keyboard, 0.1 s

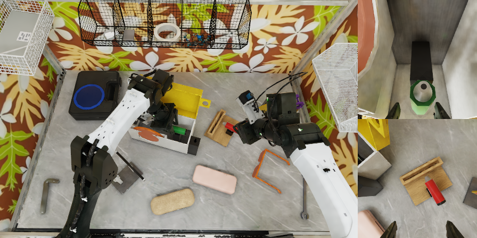R 218 631 301, -28 82 50, 87 0 49, 54. L -11 720 331, 43 89 -14, 28 2 96, 37. Camera 834, 1 89 46, 100 -1 0

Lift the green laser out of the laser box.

L> d1 f3
